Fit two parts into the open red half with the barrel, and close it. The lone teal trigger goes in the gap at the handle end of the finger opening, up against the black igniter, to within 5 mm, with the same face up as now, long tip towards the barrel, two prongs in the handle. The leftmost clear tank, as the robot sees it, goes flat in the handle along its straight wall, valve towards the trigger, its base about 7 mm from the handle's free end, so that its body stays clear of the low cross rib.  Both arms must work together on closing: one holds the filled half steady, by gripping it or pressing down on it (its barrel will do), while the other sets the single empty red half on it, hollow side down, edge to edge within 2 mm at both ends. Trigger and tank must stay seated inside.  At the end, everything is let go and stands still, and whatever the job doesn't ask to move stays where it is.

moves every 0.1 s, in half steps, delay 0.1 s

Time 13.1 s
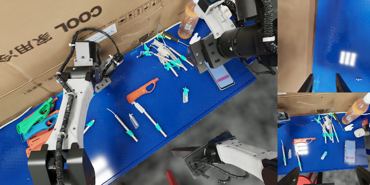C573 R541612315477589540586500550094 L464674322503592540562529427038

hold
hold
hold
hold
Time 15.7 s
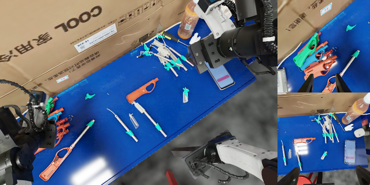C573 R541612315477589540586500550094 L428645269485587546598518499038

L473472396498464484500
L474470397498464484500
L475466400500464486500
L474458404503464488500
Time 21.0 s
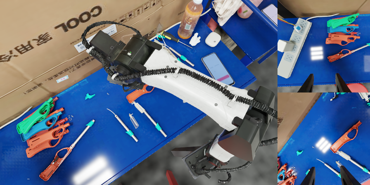C573 R488648308490597522596516476040 L408628230476589540586500551038

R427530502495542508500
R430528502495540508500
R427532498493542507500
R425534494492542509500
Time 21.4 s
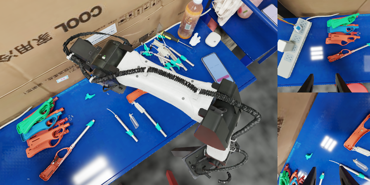C573 R476655308491598520589517459038 L408628230476589540586500551038

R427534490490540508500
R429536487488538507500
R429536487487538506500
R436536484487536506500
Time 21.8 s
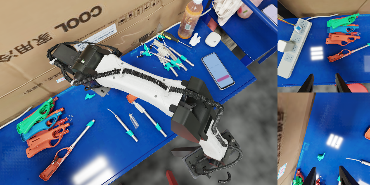C573 R463661309489598519580520443038 L408628230476589540586501551038

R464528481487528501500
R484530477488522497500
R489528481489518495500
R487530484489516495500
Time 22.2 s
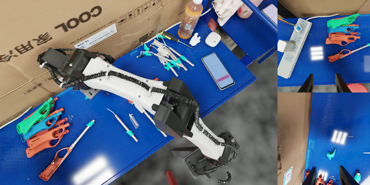C573 R455666308487598517571521432038 L408628230476589540586501551038

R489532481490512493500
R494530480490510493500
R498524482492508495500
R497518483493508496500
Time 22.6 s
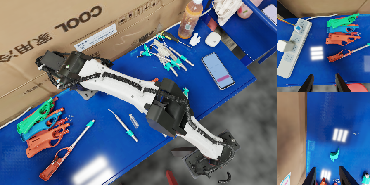C573 R452671308488598515567520428038 L408628230476589540586500551038

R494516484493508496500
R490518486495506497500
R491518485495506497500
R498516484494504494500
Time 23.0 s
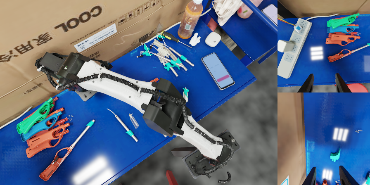C573 R451673307488598514564519426038 L408628230476589540586500551038

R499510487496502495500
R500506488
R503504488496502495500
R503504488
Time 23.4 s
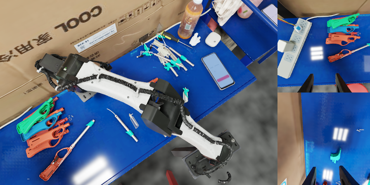C573 R451674307488598514564518425038 L408628230476589540586500551038

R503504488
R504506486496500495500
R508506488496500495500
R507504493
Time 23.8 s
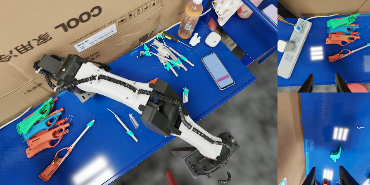C573 R450674306488598513563518425038 L408628230476589540586500551038

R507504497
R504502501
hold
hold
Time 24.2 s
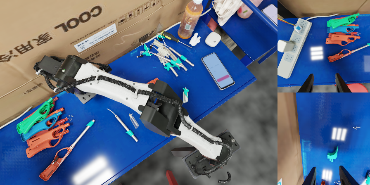C573 R451674305490599512563516424038 L408628230476589540586500551038

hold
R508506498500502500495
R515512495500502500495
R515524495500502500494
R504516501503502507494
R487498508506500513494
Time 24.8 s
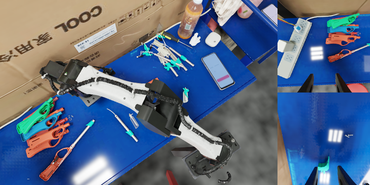C573 R455682303497600509564509424030 L408628230476589540586500551038

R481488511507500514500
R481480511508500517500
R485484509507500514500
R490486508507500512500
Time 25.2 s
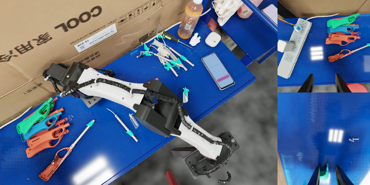C573 R454684304495599510564511424027 L408628230476589540586500551038

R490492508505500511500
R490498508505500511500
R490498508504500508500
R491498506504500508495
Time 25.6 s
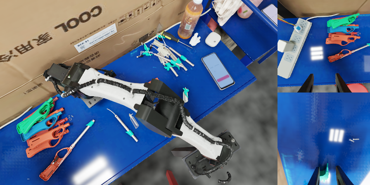C573 R454684304494599510564512424027 L408628230476589540586500551038

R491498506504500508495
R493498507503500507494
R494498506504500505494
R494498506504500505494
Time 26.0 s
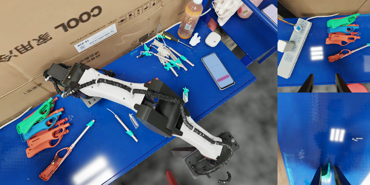C573 R453684304492599511563513424021 L408628230476589540586500551038

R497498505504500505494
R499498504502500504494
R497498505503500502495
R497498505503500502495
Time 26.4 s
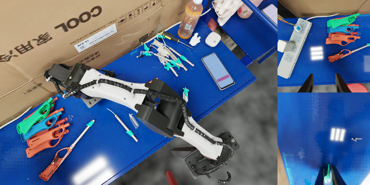C573 R454684304491599511563514424013 L408628230476589540586500551038

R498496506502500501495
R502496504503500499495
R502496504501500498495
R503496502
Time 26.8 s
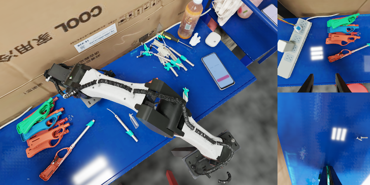C573 R453685304489599512563516424005 L408628230476589540586500551038

R503496502
R503496502
R503496502501502498507
R503496502
R502496501
R502496501
R502496501
R503496502
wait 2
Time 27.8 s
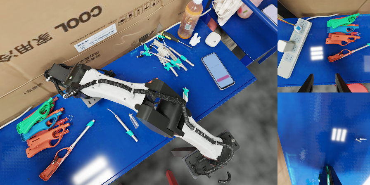C573 R453685305491599513563516424005 L408628230476589540586500551037

R498496499
R496498499
R496498499
hold
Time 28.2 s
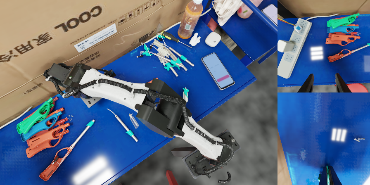C573 R453684305490599513563516424005 L408628230476589540586500551037

hold
hold
R503476499500498500514
R507450500500496500500
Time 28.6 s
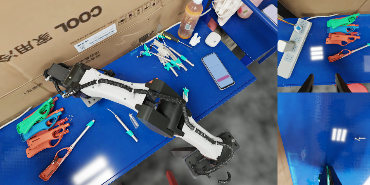C573 R453684305490599513563516424007 L408628230476589540586500551037

R541430503506482499496
R575418506511470495492
R598418507513462494500
R595420519517460497500
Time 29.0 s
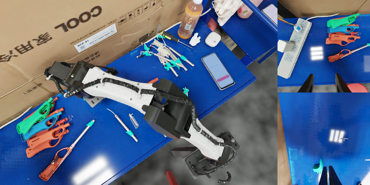C573 R459677303492599513569515429006 L408628230476589540586500551037

R580440524517462497500
R573456524517462497500
R572462521517460497500
R569462519517462499500
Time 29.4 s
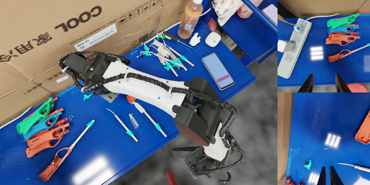C573 R473668305494598516580515441008 L408628230476589540586500551037

R568452521519462500500
R568448523521460502500
R565454521519462500500
R569456522520462499500
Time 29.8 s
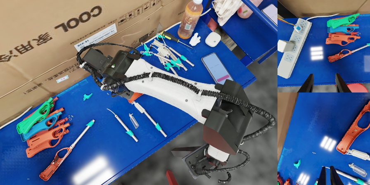C573 R487661306493598520589515458008 L408628230476589540586500551037

R571456523518460498500
R568460521518462498500
R571458520518460498500
R576460516519458496500
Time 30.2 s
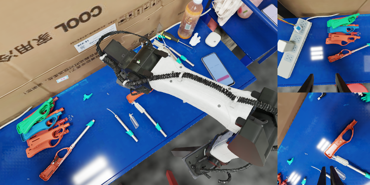C573 R498654309491597525595516473008 L408628230476589540586500551037

R572464514518460495500
R572462514518460495500
R573464512516458494500
R574470508514460493500
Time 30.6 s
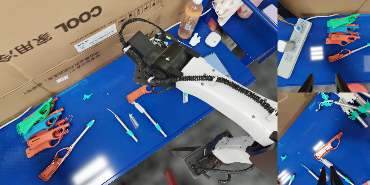C573 R508648311488595530598516488008 L408628230476589540586500551037

R574468503513458492500
R574470501512456493500
R568472499511458495500
R569474497511456495500
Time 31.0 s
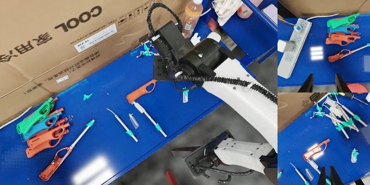C573 R521642314488593535599512503008 L408628230476589540586500551037

R567472496511452495500
R561474495509454494500
R561472495511452495500
R555472493509452497500
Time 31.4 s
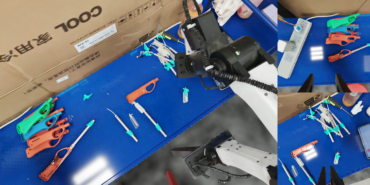C573 R536636315487592537598506520008 L408628230476589540586500551037

R552470498511454498500
R526472498511460502500
R514470500512462503500
R511464502514466504500
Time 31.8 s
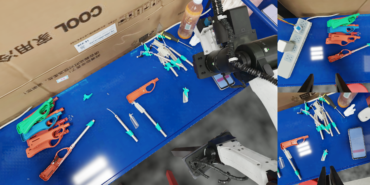C573 R546635315485593535594502533008 L408628230476589540586500551037

R514462504516470505500
R511464505516474505500
R505468503514476507500
R501470506514478507500
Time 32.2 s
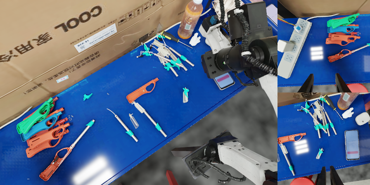C573 R550632315484592535592501540008 L408628230476589540586500551037

R499470504514480507500
R500470507514480507500
R500470507514482507500
R498472506513484509500
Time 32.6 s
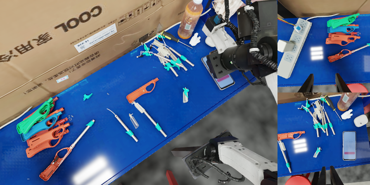C573 R553631315482592535589500545008 L408628230476589540586500551037

R491476506513486509500
R487478506512488508500
R484480506512490508500
R486480507512492508500
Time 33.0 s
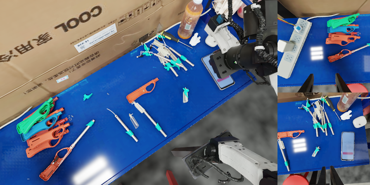C573 R554630315482592535588499547008 L408628230476589540586500551037

R486480507512492510500
R487482508512492508500
R492484509510496507500
R495488511509498504500
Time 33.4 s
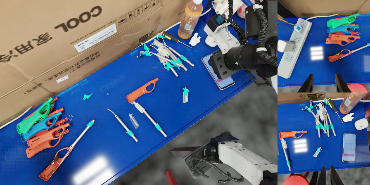C573 R552629315478591536587501550008 L408628230476589540586500551037

R500492512506500502500
R501496510
R501498506
hold
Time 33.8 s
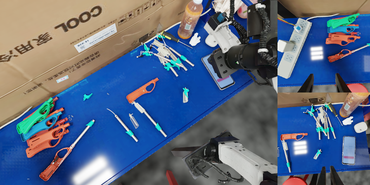C573 R552628316476589539586501551008 L408628230476589540586500551037

hold
hold
L511508517500508500500
L522518536502518501500
L533530555502530501500
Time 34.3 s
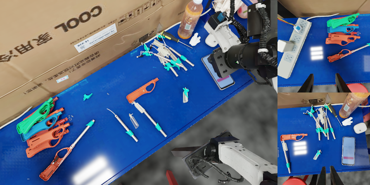C573 R552627316476589539586500551008 L409629230477589540587500550037

L539532569504538505500
L530522563507534507500
L530520567509536508500
L532518571511538509500
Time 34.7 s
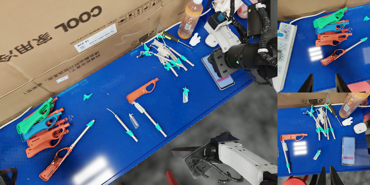C573 R552627316476589539586500551008 L415636239485590542594499535037

L530516567512536508500
L533520570511538505500
L533524574511540505500
L532526571509538504500
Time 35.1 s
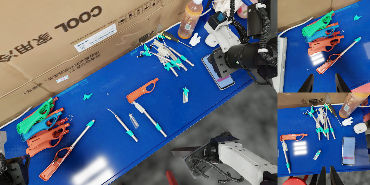C573 R552627316476589539586500551008 L421640248491588546598500518037

L534528572509538504500
L534526575511540505500
L533522570511538505500
L536526572511540505500
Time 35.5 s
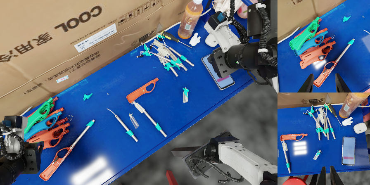C573 R552627316476589539586500551008 L426645258499588548600501500037

L539528576511540505500
L536526569511538502500
L539528571511540502500
L540528574511542502500
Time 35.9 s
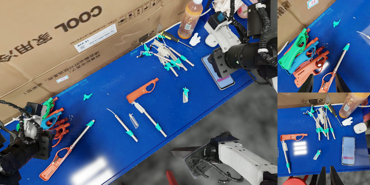C573 R552627316476589539586500551008 L431651268507587549598502482037

L539522569511538502500
L541520572512540503500
L539514579515542503500
L536508576515540503500
